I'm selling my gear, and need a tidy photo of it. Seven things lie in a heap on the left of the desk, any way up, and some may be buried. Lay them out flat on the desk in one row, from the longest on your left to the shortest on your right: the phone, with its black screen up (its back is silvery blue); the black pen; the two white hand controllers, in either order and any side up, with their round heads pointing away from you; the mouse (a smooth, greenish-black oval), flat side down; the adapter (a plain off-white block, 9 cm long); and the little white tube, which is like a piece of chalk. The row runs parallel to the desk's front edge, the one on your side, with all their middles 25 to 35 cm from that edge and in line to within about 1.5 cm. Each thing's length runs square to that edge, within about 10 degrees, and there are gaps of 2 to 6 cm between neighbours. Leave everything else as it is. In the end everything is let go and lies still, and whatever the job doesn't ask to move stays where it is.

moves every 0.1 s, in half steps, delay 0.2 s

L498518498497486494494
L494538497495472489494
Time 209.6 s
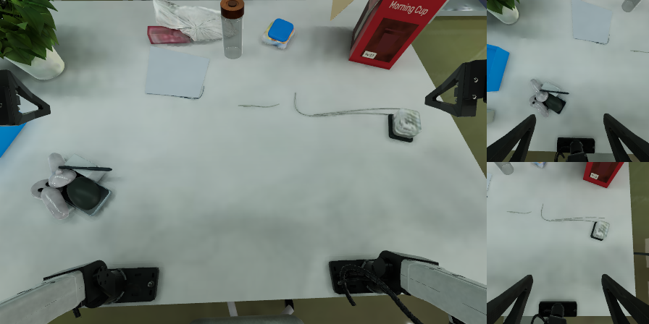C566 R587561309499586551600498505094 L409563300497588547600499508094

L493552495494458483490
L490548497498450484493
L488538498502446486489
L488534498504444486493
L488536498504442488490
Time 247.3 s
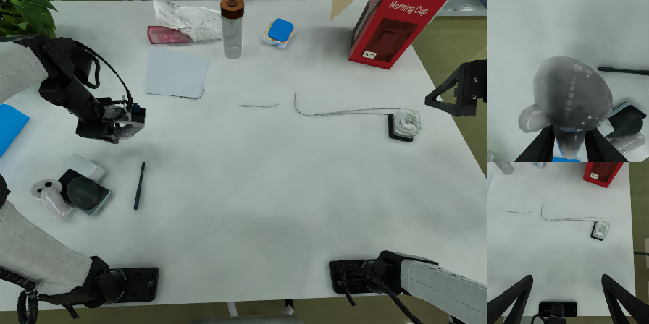C566 R587561309499586551600498505094 L410619322500600499515499401037

L502508500
L500506500
L500506500
L500506500
L502506500
L502506500
L502506500
L500506500
L522494489500486502490
L541484477499470504490
L557478465499456506490
L570470459501450508490
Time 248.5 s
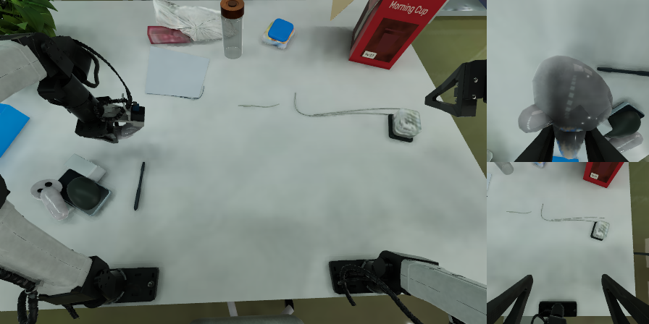C566 R587561309499586551600498505094 L411619322500600498518498402037

L571472453503444508490
L568482447501440510490
L568496445499440510490
L570504447501442510490
L552504457501452508490
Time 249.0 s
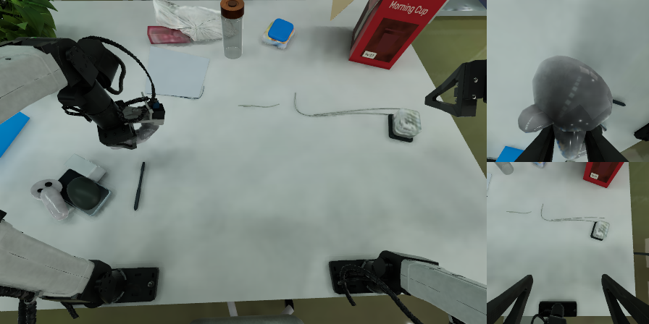C566 R587561309499586551600498505094 L427616314497600498547500412037

L545502466505450509490
L540502473509446511490
L548506470509444511490
L557510469511442512490
L558512472513438512490
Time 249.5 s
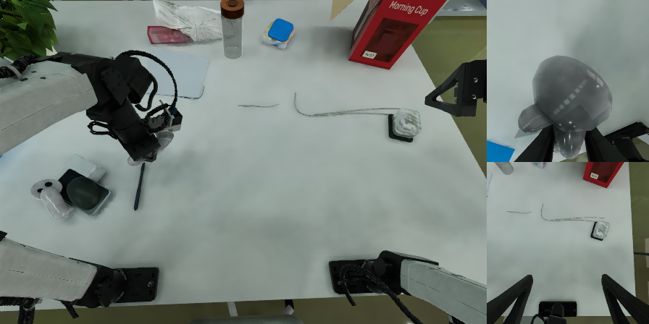C566 R587561309499586551600498505094 L439619306493600494570501429037

L558514472516436512490
L562516472519434511490
L564516474519434511490
L566518477521434511490
L564518478521436511490
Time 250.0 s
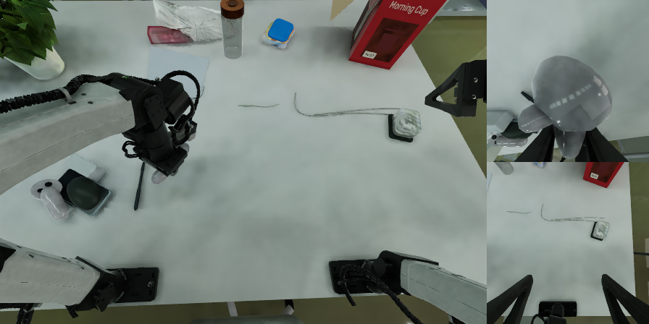C566 R587561309499586551600498505094 L451622298488599493588507452037

L540518485515450510490
L528530488513452510490
L521538493511456512490
L521544491509460511490
L517548494507474511490
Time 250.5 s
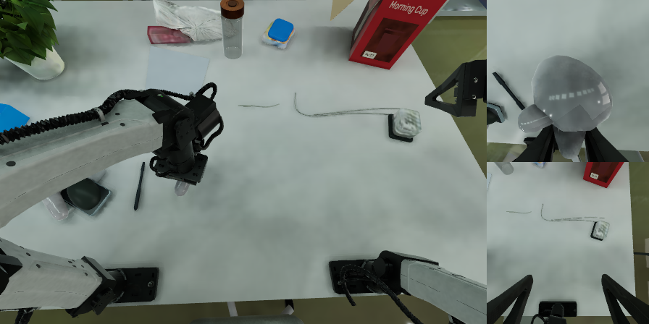C566 R587561309499586551600498505094 L463624292486599496598513485037

L506546501507484509490
L499542504507492507490
L499540506505496507490
L499538504505498507490
L499538504505500507490
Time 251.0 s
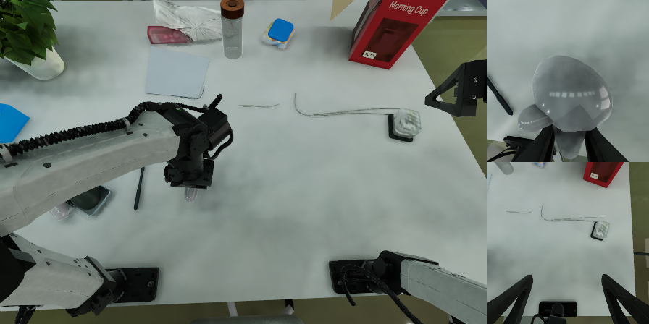C566 R587561309499586551600498505094 L465629291485599496599515496037

L500538502503502506490
L499534504503502506490
L499530504503502506490
L497524504503502508490
L496522501503502508490
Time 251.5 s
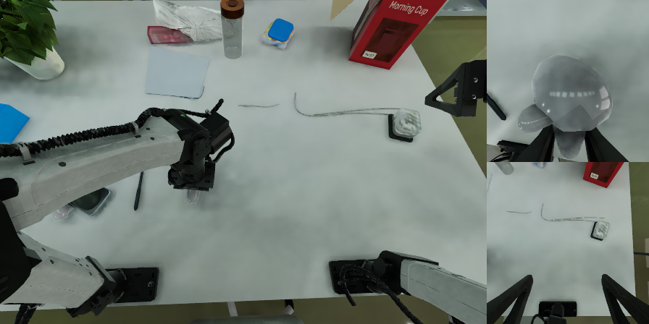C566 R587561309499586551600498505094 L466632291485599496599515497037

L496520501503502508490
L494518503503502508490
L494516501503502506490
L494510501
L498504502
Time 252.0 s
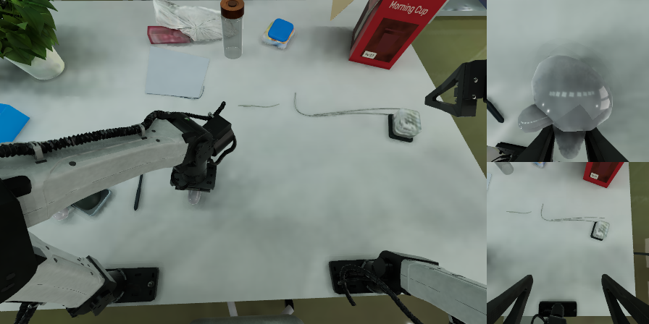C566 R587561309499586551600498505094 L466634291483599497599516497037

hold
hold
hold
hold
L500500500498500500524
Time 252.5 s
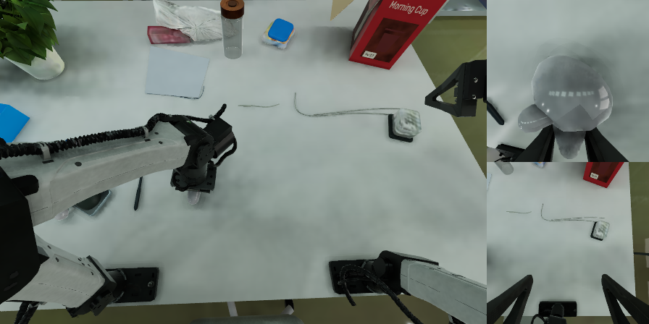C566 R587561309499586551600498505094 L465635291482598498598518496037

L500500500498500500524
L500500500498500500518
hold
hold
hold
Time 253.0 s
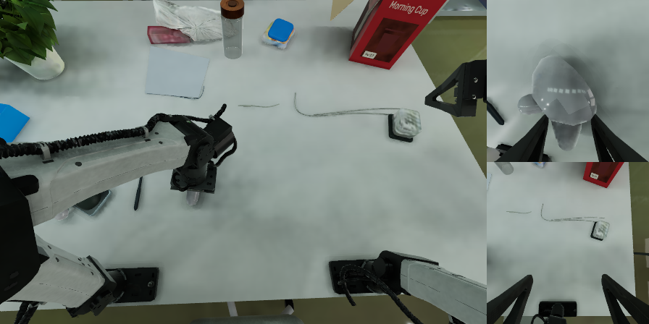C566 R587561309499586551600498505094 L465635291482598498598518496059

L504478501
L508456501
L512436502
L512424498
L508418489
L506414485498498500500
L473410478503486494500
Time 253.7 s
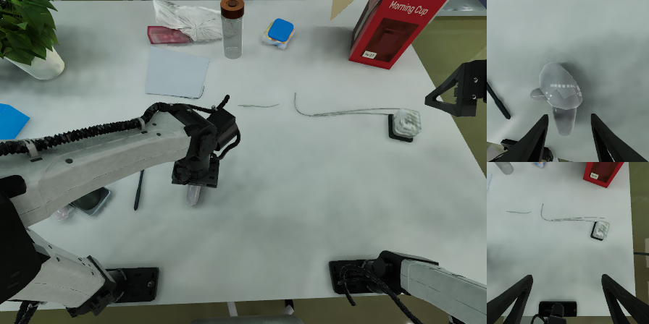C566 R587561309499586551600498505094 L468628293482598499598518496059

L439406472506476489500
L414422468508472487500
L396450466504472486500
L398482462500476488500
L430494468497486490500
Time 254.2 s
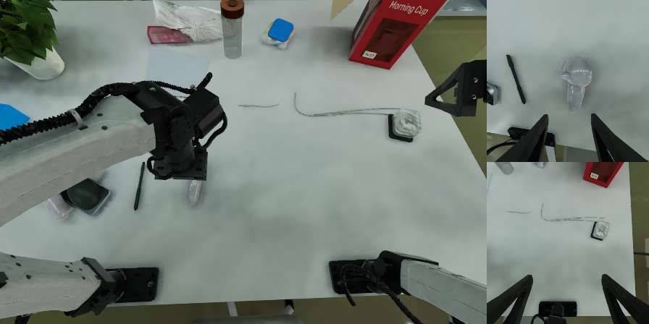C566 R587561309499586551600498505094 L461615293486599503599513506059

L439492473500490488500
L438492479504492484500
L422492477506488483500
L442492484508492483500
L449492491510494483500
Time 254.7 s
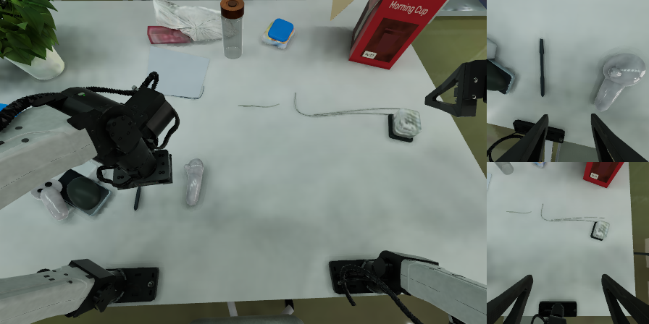C566 R587561309499586551600498505094 L441614287489599499597511523059

L445496492511496481500
L429496490511492481500
L446494493510496483500
L452494493512498484496
L446496493513498482500
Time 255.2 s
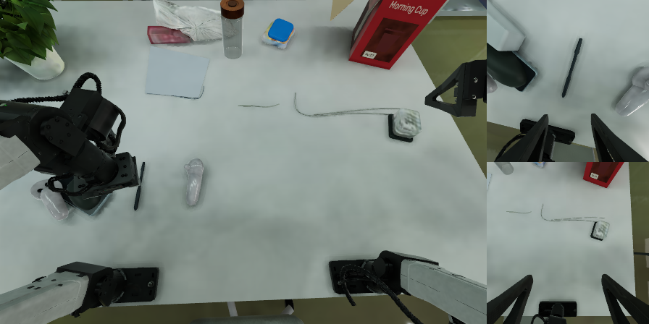C566 R587561309499586551600498505094 L427614284493600500594507534059

L431498491513494482500
L450494495514498486500
L454494498514502486500
L448496497516500484500
L430496494516494484500
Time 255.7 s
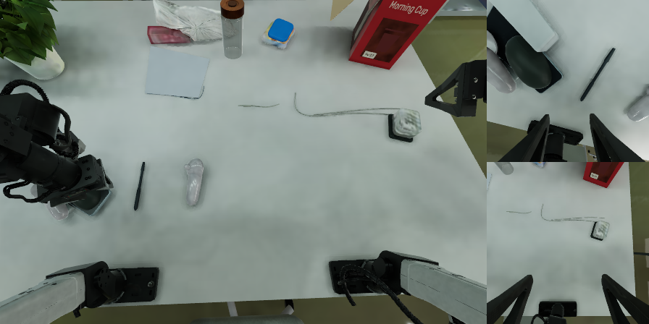C566 R587561309499586551600498505094 L413614281499600501590501543056

L447496501516500486500
L451496505514502486500
L442496508514500486500
L422490510516494486500
L440486514517498490500
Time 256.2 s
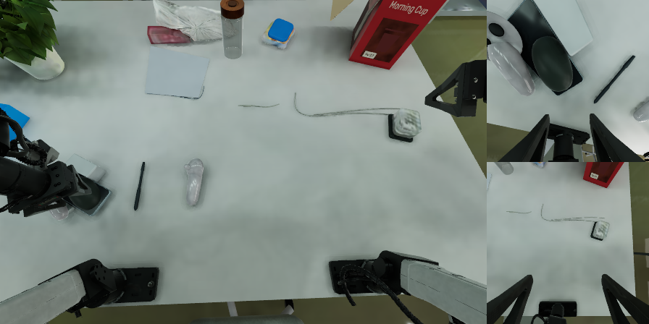C566 R587561309499586551600498505094 L400615277506600502586494551056

L442486514519500491500
L444486512517500490500
L438486512517496490500
L446486511515496492500
L464486509513500492500
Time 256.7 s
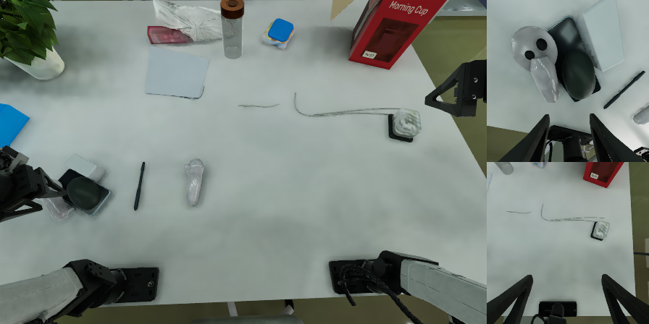C566 R587561309499586551600498505094 L384616276511599505580488559056

L473486508513500492500
L479486507513500492500
L485488506511500491500
L489488507511500491500
L491486507509500491500
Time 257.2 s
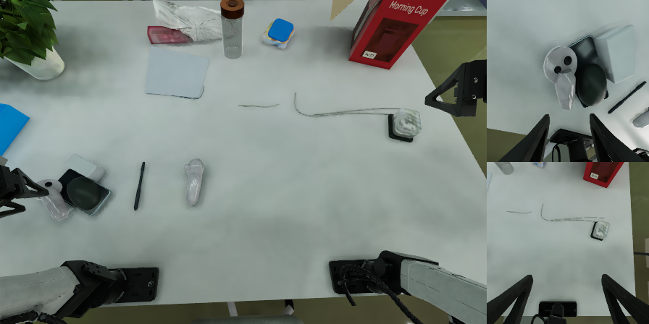C566 R587561309499586551600498505094 L377616275513599507578486561056

L489486507509500491500
L489486507509500491500
L495486505511500491500
L501486506511502493500
L507486507511502493500
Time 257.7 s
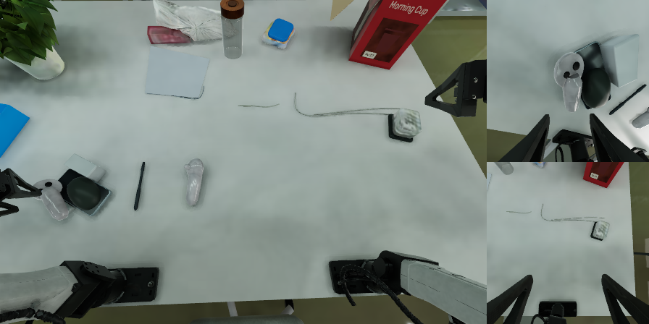C566 R587561309499586551600498505094 L373616275514599508576484563056

L507486509509502493500
L507486509509502493500
L507486509509502493500
L505488507509502495500
L505494505506500497500
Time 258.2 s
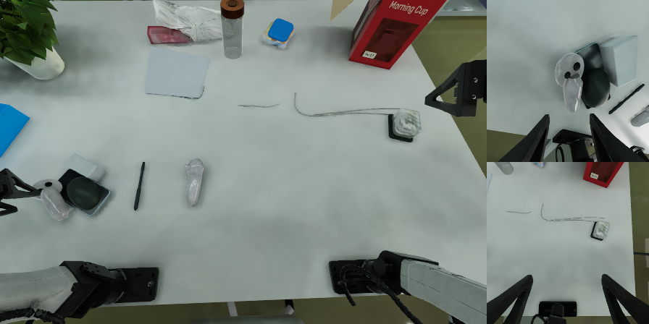C566 R587561309499586551600498505094 L373615275516598509576482562056

L504496503
L502496502
hold
hold
hold
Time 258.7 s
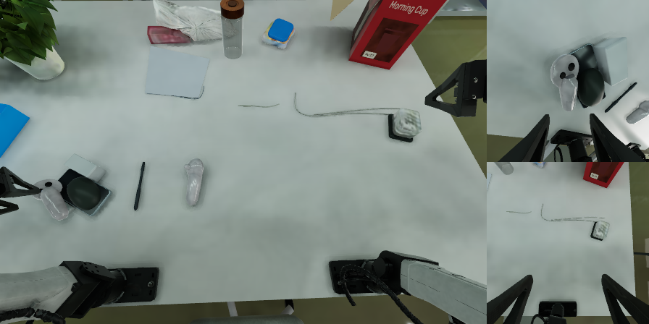C566 R587561309499586551600498505094 L373615276518598512576479561056

L502524502
L505544505
L507560505
L505552507
L498546512
L498544516501498506500
L502546514
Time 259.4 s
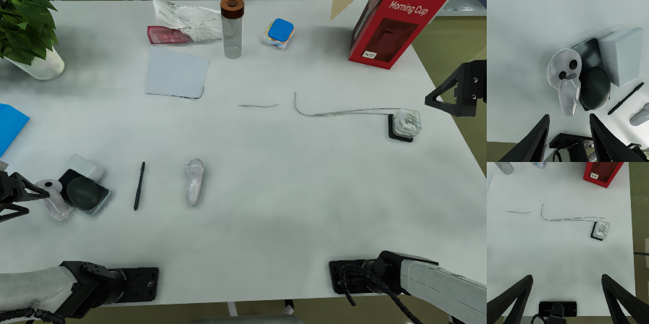C566 R587561309499586551600498505094 L375620275519598512576478562056

L504546513
L503544510
L503542510
L505542509
L505542509
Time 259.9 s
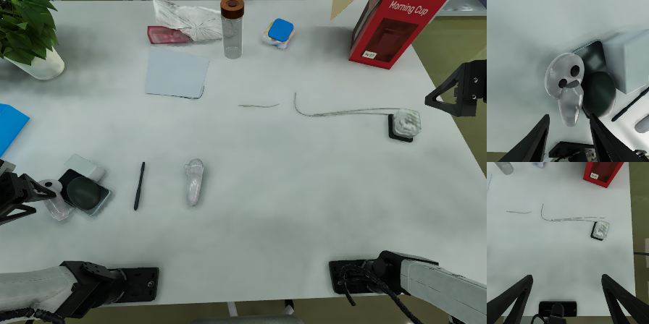C566 R587561309499586551600498505094 L375624276517598513576479561056

L505538507
L505532509
L505528509
L505526507
L505526505
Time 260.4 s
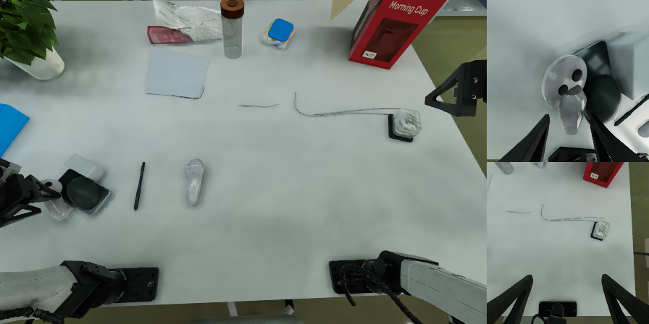C566 R587561309499586551600498505094 L375627276517598513576479561056

L506524503
L508524503
L506520503
L500512502
L496504501
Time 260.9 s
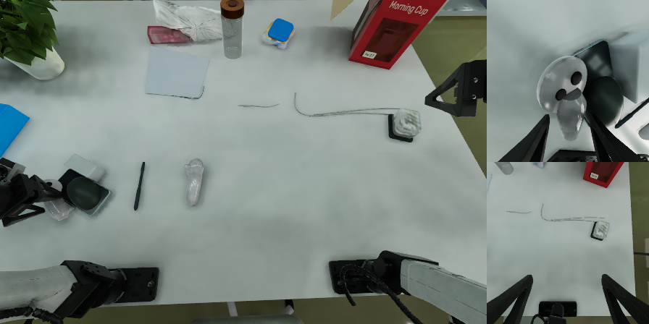C566 R587561309499586551600498505094 L376629277517598512576479562056

hold
hold
hold
L501502496
L501500496
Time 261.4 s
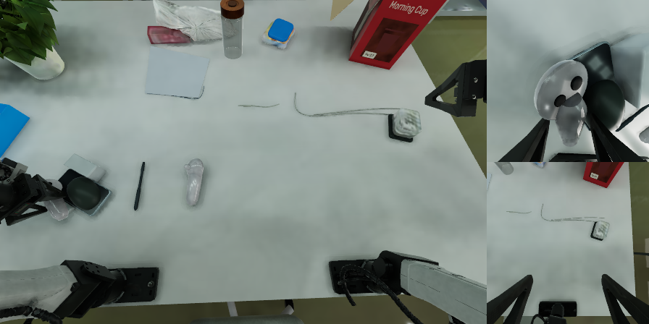C566 R587561309499586551600498505094 L376630277517598513575479562056

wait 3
L500500498500502500466
L500500498500502500466
L500500498500500500482
L500500498500500500486
L500500498500500500486
L500500498500500498486
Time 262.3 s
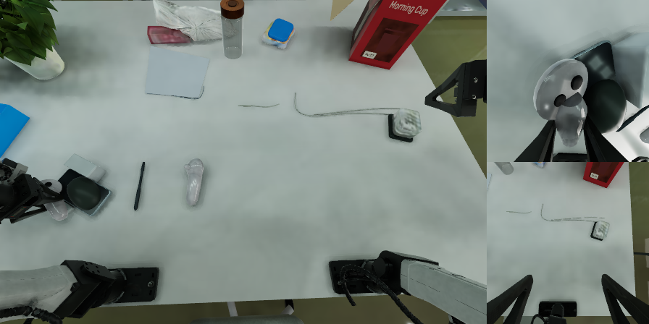C566 R587561309499586551600498505094 L376630277516598512575480562037

L500470498
L500440498
L500410500
L495388503
L498406502
L505432495
L511458491
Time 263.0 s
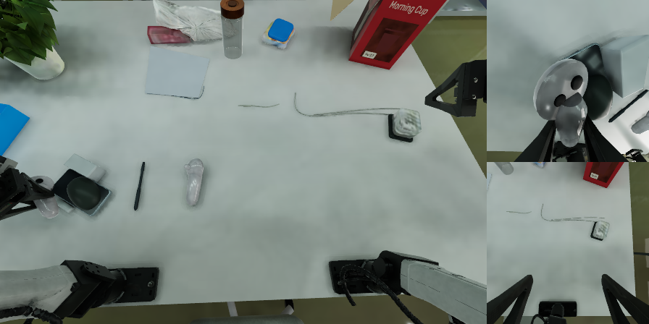C566 R587561309499586551600498505094 L375621278517598512575479562037

L507466495
L500468500503500505490
L498468502505500505490
L495470503505500507490
L495476503505500505490
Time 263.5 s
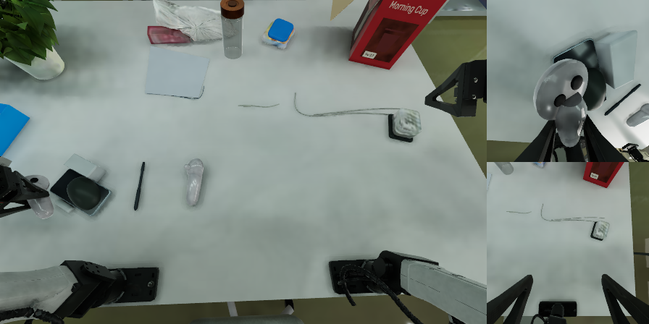C566 R587561309499586551600498505094 L377619277519598510575479563037

L497488504
hold
hold
hold
hold
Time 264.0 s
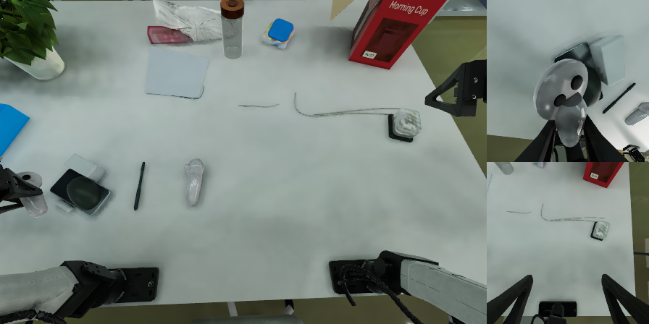C566 R587561309499586551600498505094 L376615277517598512575480562037

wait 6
L525502507500508502490
L551502511499516504490
L579502515501524506490
L593504511501526508490
L591504510501524510490
L560508506499514510490
L558510506497512510490
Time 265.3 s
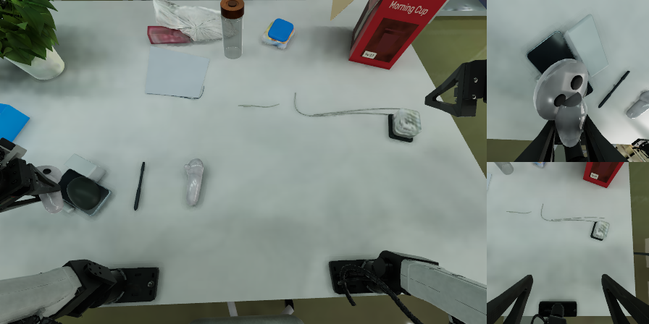C566 R587561309499586551600498505094 L388614280517598510585480549037

L560512506496512512490
L578512509496518514490
L556510504498512512490
L552510505498510512490
L556512506498510514490
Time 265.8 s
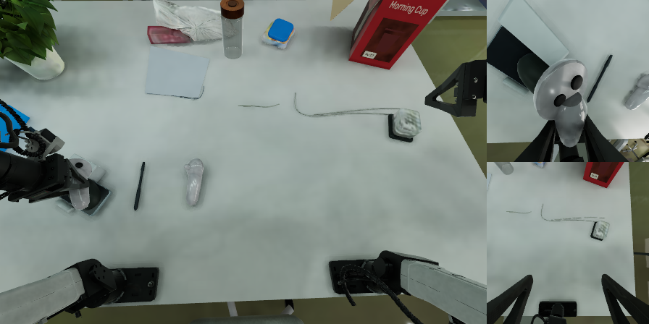C566 R587561309499586551600498505094 L406613284516598507593483531037

L575512510498516514490
L556512506500510512490
L550512507500508512490
L553512509500508514490
L569512513500516514490
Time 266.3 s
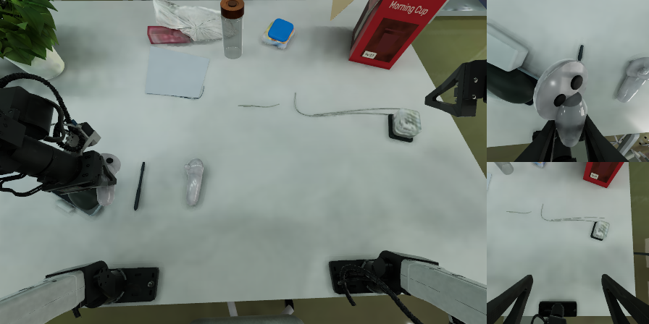C566 R587561309499586551600498505094 L419613286514599504597486519037

L551510511500508512490
L546512516502508512490
L551514523502510514490
L571516530502518514490
L548512531505510511490
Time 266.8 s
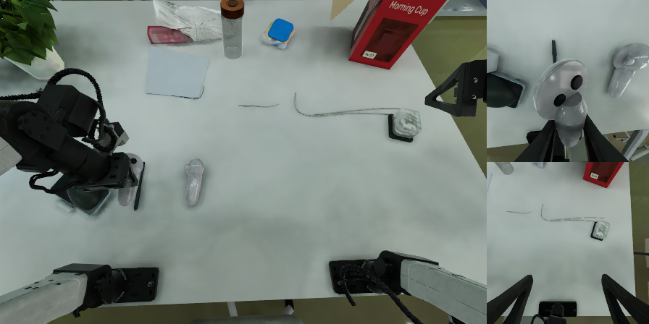C566 R587561309499586551600498505094 L433614286510599500599490503037

L528534530507502509490
L513554526507496509490
L511568522505496511490
L510572514503498510490
L503566510503496508490
